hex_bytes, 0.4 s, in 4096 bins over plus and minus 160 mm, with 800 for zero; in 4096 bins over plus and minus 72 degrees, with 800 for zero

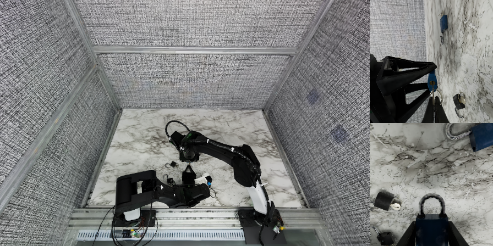R 31 806 398, 4 99 16, 100 -4 0, 38. L 25 799 345, 0 25 97, -1 97 -25, 1. Camera 887, 0 77 64, 100 -1 0

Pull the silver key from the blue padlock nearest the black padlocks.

7EE8097FA7F97FD7FEFFF7FC82677C7D4801808FFF
